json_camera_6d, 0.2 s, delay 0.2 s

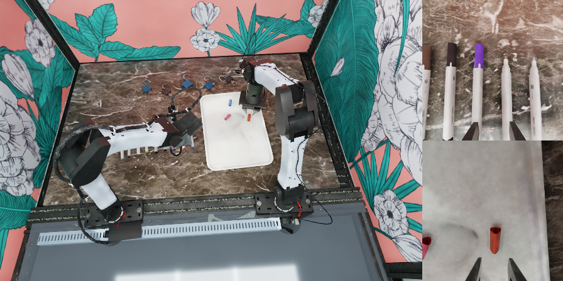R 163 -120 1006, 2 48 88, 98 17 -12, 25. L -132 -12 957, -10 -5 99, 98 -18 9, 29. Camera 888, -2 -47 -88
{"right": {"position": [0.163, -0.120, 1.006], "rotation": [0.203, -0.863, 0.463, 0.979, 0.169, -0.115], "gripper": 0.025}, "left": {"position": [-0.132, -0.012, 0.957], "rotation": [-0.176, -0.982, -0.064, 0.980, -0.182, 0.086], "gripper": 0.029}}

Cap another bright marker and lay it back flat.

{"right": {"position": [0.163, -0.120, 1.006], "rotation": [0.203, -0.862, 0.464, 0.979, 0.168, -0.116], "gripper": 0.026}, "left": {"position": [-0.116, -0.008, 0.953], "rotation": [-0.156, -0.987, -0.034, 0.985, -0.158, 0.068], "gripper": 0.030}}
